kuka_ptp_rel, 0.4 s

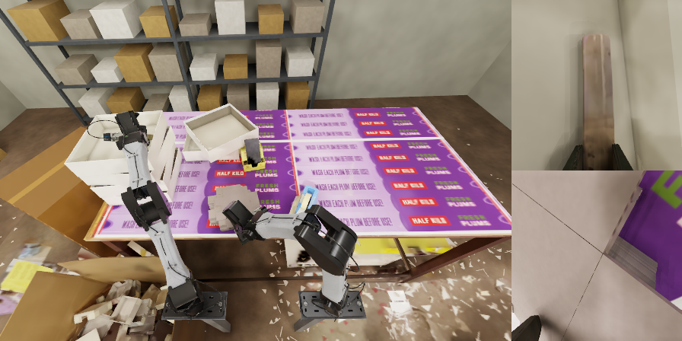R joints 54 105 58 -10 13 105, 283 97 51, 50 31 -81, -66 -48 -58, 92. L joints 25 139 144 -38 -6 -72, 591 526 258, 72 45 -53, 61 -6 79, 24. Camera -125 6 860, 65 2 -76, 0 -100 -2

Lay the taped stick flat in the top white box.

R: PTP_REL {A1 1.72, A2 1.42, A3 -1.90, A4 6.62, A5 1.28, A6 0.64}
L: PTP_REL {A1 0.02, A2 0.10, A3 0.11, A4 0.13, A5 -0.24, A6 -0.14}
L: GRIP(36.0)
